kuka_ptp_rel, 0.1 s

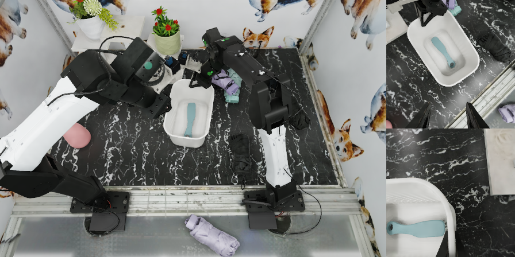R joints 23 129 118 -61 -34 -49, 426 -19 129, 2 60 -80, 98 -17 -11, 5. L joints -51 85 106 -82 -3 -6, 208 58 315, 35 -34 -87, -70 -71 -1, 42. Camera -151 -31 835, 47 1 -88, -1 -100 -1

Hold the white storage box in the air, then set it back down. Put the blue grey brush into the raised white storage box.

R: PTP_REL {A1 -0.02, A2 0.02, A3 -0.02, A4 -0.06, A5 -0.07, A6 0.06}
R: GRIP(0.0)
L: PTP_REL {A1 0.05, A2 0.02, A3 0.04, A4 0.01, A5 0.02, A6 0.04}
L: GRIP(42.5)
